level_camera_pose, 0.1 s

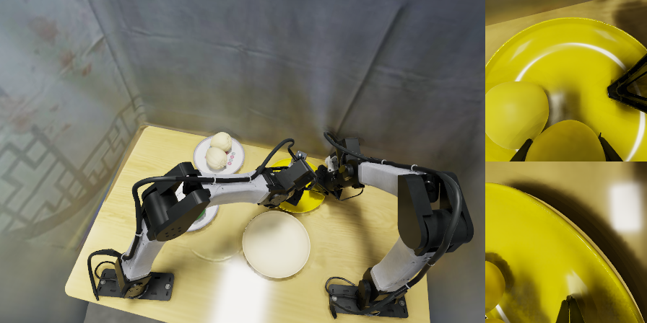R 234 838 444, -45 86 24, 79 51 -35, 0. L 157 804 429, 32 80 51, 86 -3 -51, 49. Camera 855, 1 84 54, 100 -1 0
R558709361455586524579551465000 L539701357532580551586497449049

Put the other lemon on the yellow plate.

R558711359456587521579549464000 L537708356529583548585500448062
